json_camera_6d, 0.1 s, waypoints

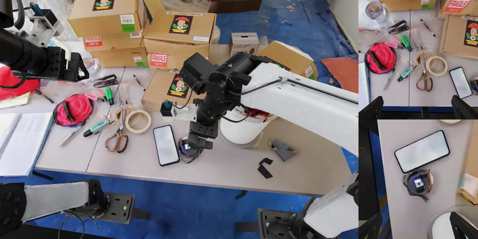R 48 36 515, -23 49 84, 15 -83 53, 95. L -288 -117 449, 8 5 100, 99 6 -8, 95. Camera 621, -5 -52 -85
{"right": {"position": [0.048, 0.036, 0.515], "rotation": [-0.961, -0.251, -0.115, 0.154, -0.833, 0.532], "gripper": 0.095}, "left": {"position": [-0.288, -0.117, 0.449], "rotation": [0.068, -0.997, 0.041, 0.994, 0.064, -0.083], "gripper": 0.095}}

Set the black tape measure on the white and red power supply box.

{"right": {"position": [0.040, 0.066, 0.575], "rotation": [-0.958, -0.205, -0.202, 0.071, -0.849, 0.524], "gripper": 0.095}, "left": {"position": [-0.288, -0.117, 0.449], "rotation": [0.068, -0.997, 0.041, 0.994, 0.064, -0.083], "gripper": 0.095}}
